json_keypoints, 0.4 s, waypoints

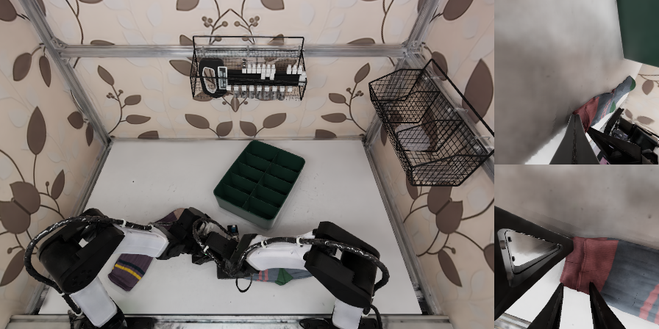R 171 -1 24, 22 20 -95, 13 -98 -17, 34. L 224 27 14, 10 -66 -74, 13 -73 67, 0. Camera -139 -60 892, 64 1 -77, 1 -100 -1
{"right": {"points": [143.6, -24.4, 138.3, 167.1, 25.7, 28.4, 174.0, -27.3, 19.1]}, "left": {"points": [212.4, 106.5, 103.3, 225.7, 19.8, 20.8, 223.1, 34.5, 7.5]}}

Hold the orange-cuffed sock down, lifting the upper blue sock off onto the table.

{"right": {"points": [143.3, -29.3, 130.8, 168.7, 3.5, 17.8, 171.2, -16.1, 14.5]}, "left": {"points": [209.2, 110.5, 97.1, 222.1, 25.4, 12.9, 219.3, 40.3, -0.2]}}
